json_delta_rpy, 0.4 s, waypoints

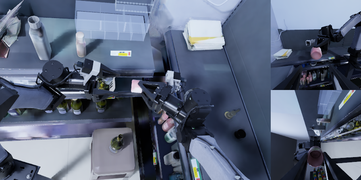R 341 -46 246, 32 94 -9, 4 -11 -99, 41. L 326 40 239, 20 -97 12, -98 -20 -3, 68. Camera 4 0 828, 48 -4 -88, 25 -95 18

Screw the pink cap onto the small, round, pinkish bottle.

{"right": {"position": {"x": 2.1, "y": 0.3, "z": 2.8}, "rotation": {"roll": 0.0, "pitch": -0.3, "yaw": -0.1}, "grip": 0.00}, "left": {"position": {"x": 0.4, "y": -0.2, "z": 1.0}, "rotation": {"roll": -0.1, "pitch": -0.2, "yaw": 0.0}}}
